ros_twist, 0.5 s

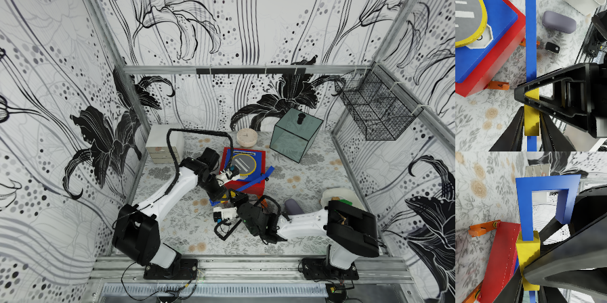R 251 72 156, 85 46 -25, 22 12 97, 19. L 232 99 165, -2 -49 -87, -86 -44 27, 20. Camera -137 80 901, 63 1 -77, 0 -100 -1

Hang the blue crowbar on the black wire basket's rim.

right_twist: {linear: {x: -0.002, y: 0.001, z: -0.002}, angular: {x: 0.00, y: 0.00, z: 0.00}}
right_gripper: {position: 0.003}
left_twist: {linear: {x: 0.000, y: -0.001, z: 0.000}, angular: {x: 0.00, y: 0.00, z: 0.00}}
left_gripper: {position: 0.045}
